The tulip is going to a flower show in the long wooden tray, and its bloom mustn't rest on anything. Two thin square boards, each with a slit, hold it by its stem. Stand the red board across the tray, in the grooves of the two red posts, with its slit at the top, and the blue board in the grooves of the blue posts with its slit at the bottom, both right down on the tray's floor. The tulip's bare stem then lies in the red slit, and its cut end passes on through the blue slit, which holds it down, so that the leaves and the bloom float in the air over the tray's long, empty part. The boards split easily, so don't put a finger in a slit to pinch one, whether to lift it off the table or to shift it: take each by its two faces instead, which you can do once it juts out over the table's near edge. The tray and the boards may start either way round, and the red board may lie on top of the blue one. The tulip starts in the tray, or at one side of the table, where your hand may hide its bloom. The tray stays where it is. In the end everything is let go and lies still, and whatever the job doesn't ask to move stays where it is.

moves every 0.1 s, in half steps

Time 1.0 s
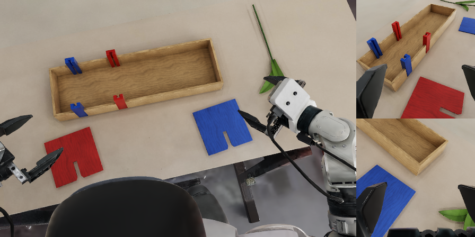C573 R537649308438553558558482579081e567631235 L440638284564536568571504430081e424632212

L497488495496488489500
L496478489494478477500
L494466485491468468500
L494462487491468468500
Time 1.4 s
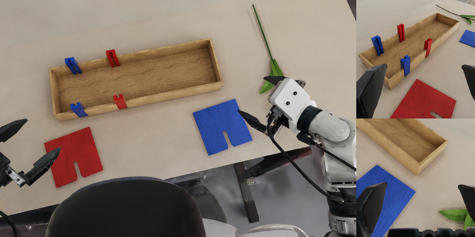C573 R537649308438553558558482579081e567631235 L440635283559530575580492441081e426633209

L494464487491468468500
L494468485491468468500
L494476485489466472500
L496482487486464475500
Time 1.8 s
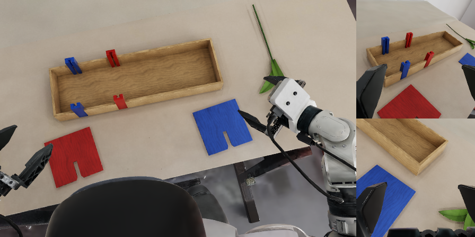C573 R537649308438553558558482579081e567631235 L438630281546525585588474460081e429635208

L497498495483462481500
L500512498480462484500
L501532504477464494495e503492484
L505542509473464502495e496482475
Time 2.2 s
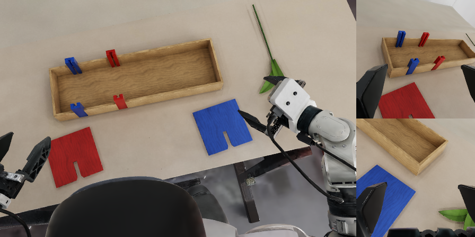C573 R537649308438553558558482579081e567631235 L437631281528530591592466483079e431637209

L507552519474466508494
L510554526476468510500
L507568528473470516495
L507574528470472519500
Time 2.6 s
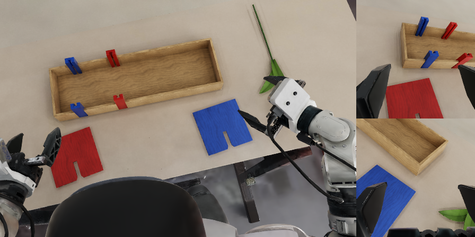C573 R537649308438553558558482579081e567631235 L437641286504547588596474510072e429636211

L508578526470472521495e491512551
L504582525467472525500e498516559
L503578521468474521495
L503570517473478518500
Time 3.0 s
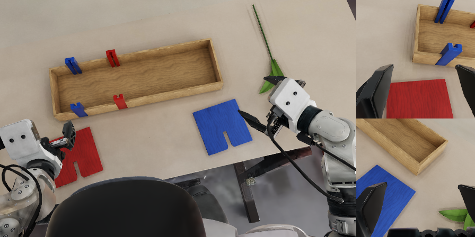C573 R537649308438553558558482579081e567631235 L438653291484560578595489528066e429640221

L502562511475482514500
L501540506484490511500
L501530504485496506500
L502526502486498502500
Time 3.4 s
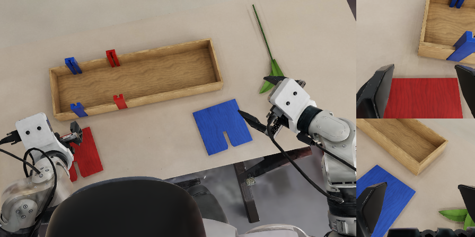C573 R537649308438553558558482579081e567631235 L438660293475567570593498536066e431642226

L505526505486500498500
L506524503488500498500
L506520503490500498500
L506518503490502498500
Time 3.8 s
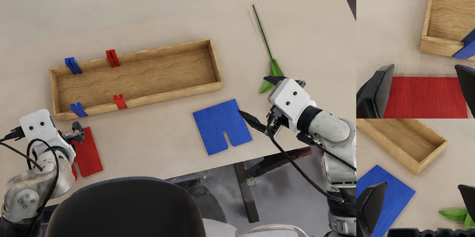C573 R537649308438553558558482579081e567631235 L437664293475572565593499537066e432642229

L505516505490502498500e491494515
L506516503490502498500
L504508503
L506504501
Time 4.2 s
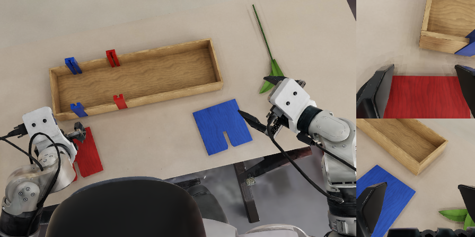C573 R537649308438553558558482579081e567631235 L438666293476575561593500537066e431642230

L504498503
L503498505
L503498505
L504496503
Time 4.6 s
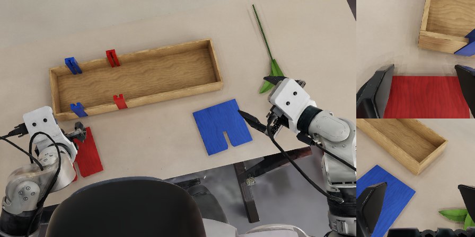C573 R537649308438553558558482579081e567631235 L438666294476576561593500537066e431642230

L502498502
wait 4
L504512503
L506524503
L505530493500496500500
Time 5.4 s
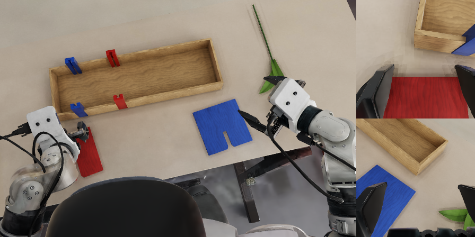C573 R537649308438553558558482579081e567631235 L439668294476575562593500536066e432642230

L507528483500492500500
L510516465500490500500
L515510450498488500500
L519510438496484499500
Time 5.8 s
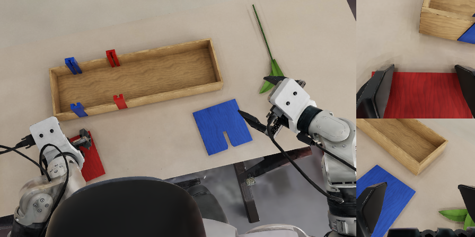C573 R537649308438553558558482579081e567631235 L440669289471574561590499543065e435644225

L519510436496478499500
L520510441496478499500
L519510446496482499500
L518510454496486499500
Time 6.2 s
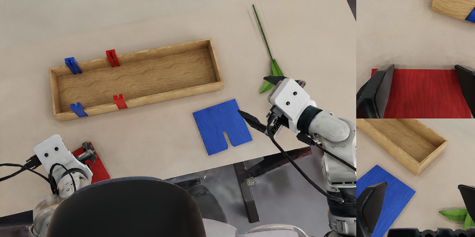C573 R537649308438553558558482579081e567631235 L442669281464573558584499554065e440646218

L514510468494492499500
L513510472494492497500
L513512472494492497500
L513512470494492497500e539508476
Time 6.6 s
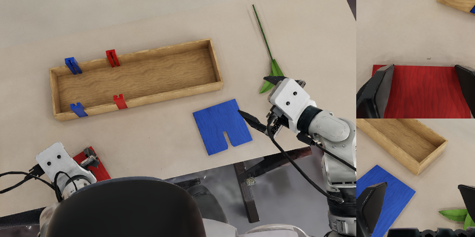C573 R537649308438553558558482579081e567631235 L443669278461573556581499558065e444647216

L515512472494494499500e540508478
L513512474494494499500
L513512474494494499500
L512512476494496499500
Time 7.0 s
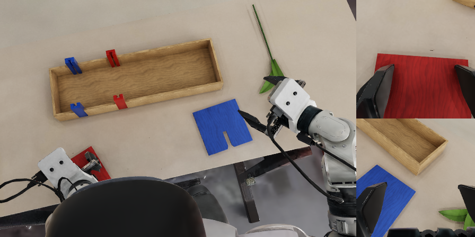C573 R537649308438553558558482579081e567631235 L444669275458572555579499562065e448648213

L510512479494498499500
L509512485492500499500e520502489
L510512488492500497500e519502493
L508512487492502497500
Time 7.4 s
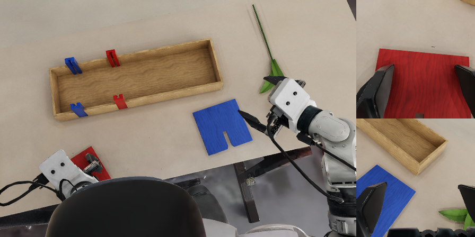C573 R537649308438553558558482579081e567631235 L445669275457573554577499563065e451648213

L508512489494502497500
L508512489494502497500
L508512489494502499500
L506512489494502499500
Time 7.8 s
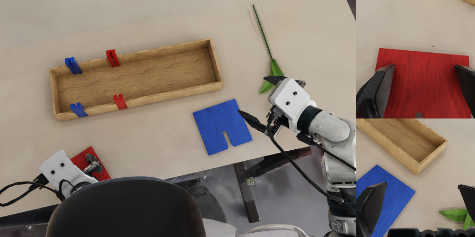C573 R537649308438553558558482579081e567631235 L445669274457573554578499563065e450648212

L485490504501506496500
L464470518507512495500
L459462525514512502500
L470456531521510510500
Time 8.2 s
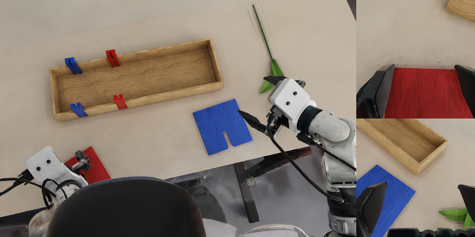C573 R537649308438553558558482579081e567631235 L440665277461570559582497557065e444647214

L490480521509504506500
L496496511496500501500
L505512505487498496500
L508518501483498493500
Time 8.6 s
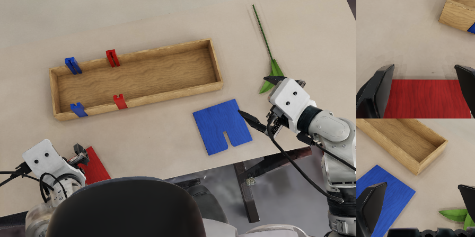C573 R537649308438553558558482579081e567631235 L439664280461569560583498556065e443647217

L508522499489500494500
L504516499493500495500e525510506
L500506500e521508506
hold
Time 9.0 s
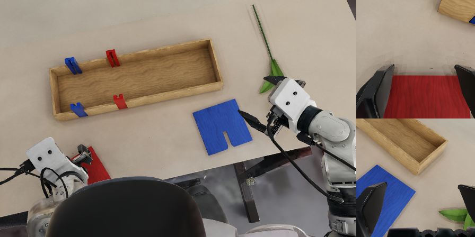C573 R537649308438553558558482579081e567631235 L441666280464574557583498556065e446649219

L496500499
hold
hold
L501504504498498502500
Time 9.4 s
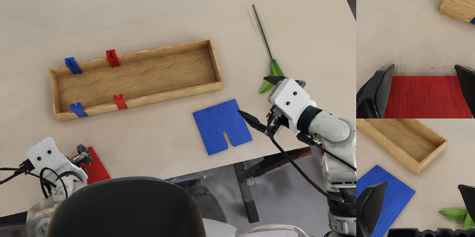C573 R537649308438553558558482579081e567631235 L441667280464574557583498556065e446649219

L503508507496496501500
L503508507
L502510502
L496512499e524506502
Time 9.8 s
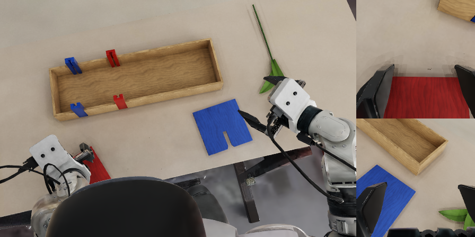C573 R537649308438553558558482579081e567631235 L441668280462575555582500557065e450650220

L498510500e518504499
L498512500
L498514500
L500512498
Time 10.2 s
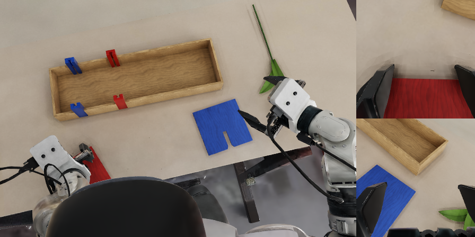C573 R537649308438553558558482579081e567631235 L440670281462574555582499558065e452650220

L502514498
L500500500500500500500
L500500500
hold
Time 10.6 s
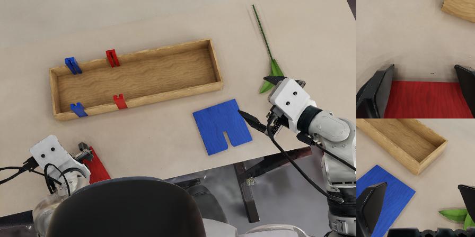C573 R537649308438553558558482579081e567631235 L440670281461574555581499558065e452650220

hold
hold
L505510495498502498500
L508518491494504497500
L514516480
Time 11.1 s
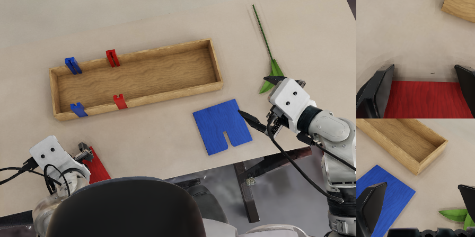C573 R537649308438553558558482579081e567631235 L440670281461573556582499558065e452650219

L519514473494500499500
L520514467
L514514476
L514512480494500499500e527498482
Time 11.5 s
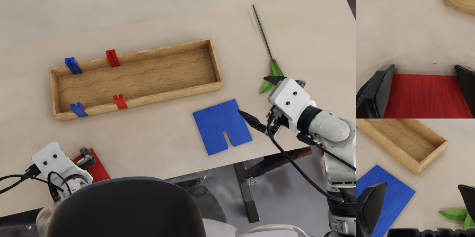C573 R537649308438553558558482579081e567631235 L441670278460573556580499559065e454650216

L514514478494498499500e533498483
L515514474494496499500
L513514474494498499500
L517512474494498497500
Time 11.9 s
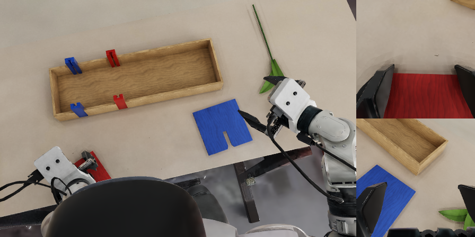C573 R537649308438553558558482579081e567631235 L442670276458572555579499562065e458649214

L516514478494498497500
L513514484492500497500
L510514488492502497500
L512514490492502497500
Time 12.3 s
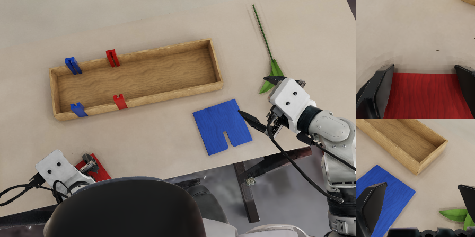C573 R537649308438553558558482579081e567631235 L443670275457572554578499563065e459649212

L512514490494502497500
L510514490494502497500
L510514490494504497500
L510514490492504497500
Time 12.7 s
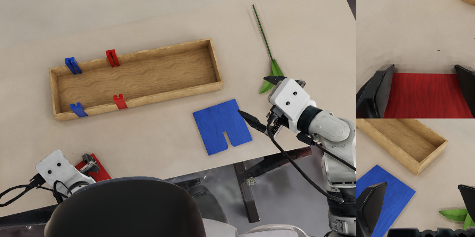C573 R537649308438553558558482579081e567631235 L443670275456572554577499563065e458649212

L510514490492504497500e511498496
L496498501497518504500
L482482513502532513500
L474470524505544517500
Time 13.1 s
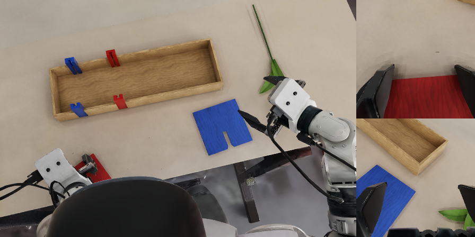C573 R537649308438553558558482579081e567631235 L441669276460571558585504553065e455649212

L467460527509542518500
L474460522513540517500
L478464512515538519500e418454460
L482470499518536523492e402416431
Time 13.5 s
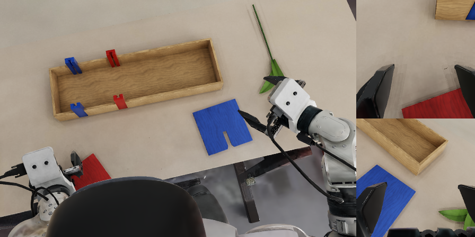C573 R537649308438553558558482579081e567631235 L436664277468564570594512531064e441643208

L487470496524534526492
L499470494529534523490
L499466494532534524494
L495464491531534530491
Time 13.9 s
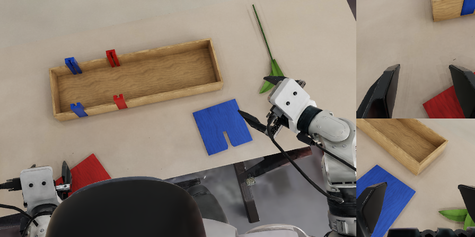C573 R537649308438553558558482579081e567631235 L434662273475552582596523515052e433628195

L496468487531536534494
L500470488528536535492e495444473
L502476486526536535495e493454483
L507480485522534536494
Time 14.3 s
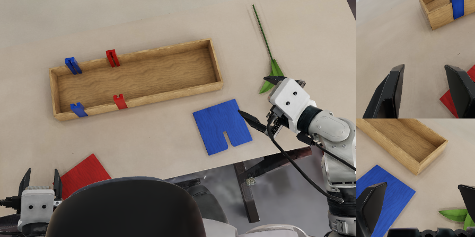C573 R537649308438553558558482579081e567631235 L432659270483535592591541501043e433618190

L507484481518532538500
L513490482513532541495
L513492484511530540500
L515496484509528542500
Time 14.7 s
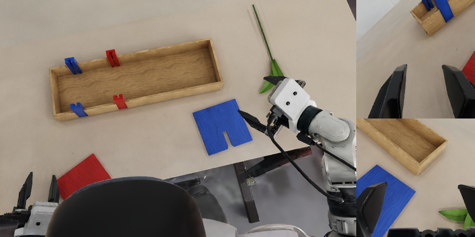C573 R537649308438553558558482579081e567631235 L433657267492525597579561491038e433616189

L517500485507526544500
L519502485504522545500
L521504485502520547500
L523506484502520547500
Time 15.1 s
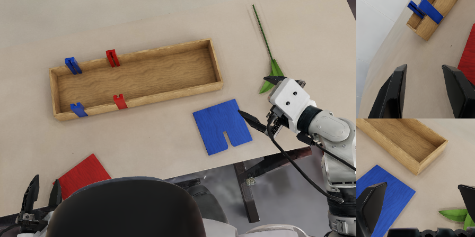C573 R537649308438553558558482579081e567631235 L435657266498520598562577486038e433616188

L523506482504522545500
L526506476507524544500
L529504473507528542500
L534502465508532538500
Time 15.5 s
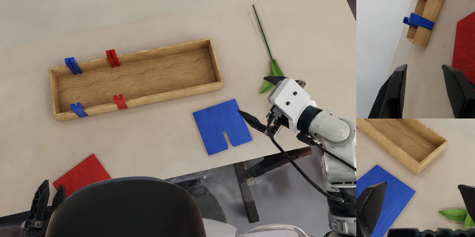C573 R537649308438553558558482579081e567631235 L440657263508515599535592483038e433615188

L537500460510534534500
L541498452514538527500
L541498448514540523500
L542498442513544518500
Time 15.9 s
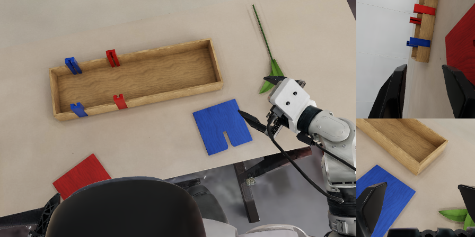C573 R537649308438553558558482579081e567631235 L445656256527508596515598488038e432613188

L541496440511544516500
L541496438512546514500
L541494436512546512500
L541504436512544510500
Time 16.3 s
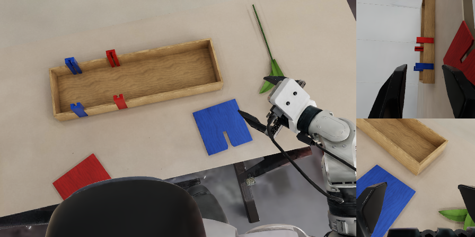C573 R537649308438553558558482579081e567631235 L452654248551502586504600495038e430612190

L539512438512542510500
L526540456505528507500
L513556472499514504500
L505560483494504501500
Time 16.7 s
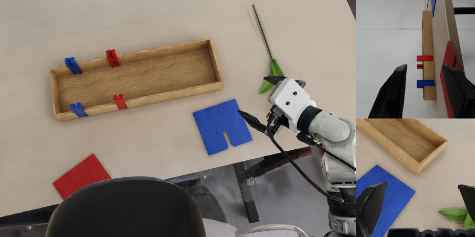C573 R537649308438553558558482579081e567631235 L456659243563498578500600503038e430617192

L503542480492502501500
L503534482492502501500
L502532486492502501500
L502532488494502501500
